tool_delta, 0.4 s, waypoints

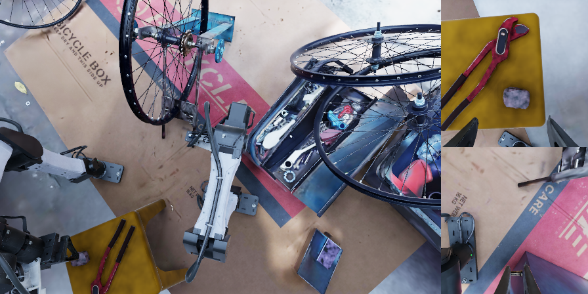R -96 832 152, -31 95 11, 24 -4 97, 12. L -485 681 -156, 14 90 -42, -96 2 -28, 74. Camera 1013, -11 98 18, 99 11 0

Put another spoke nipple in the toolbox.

R402520421472471553495 L500500500500500500499
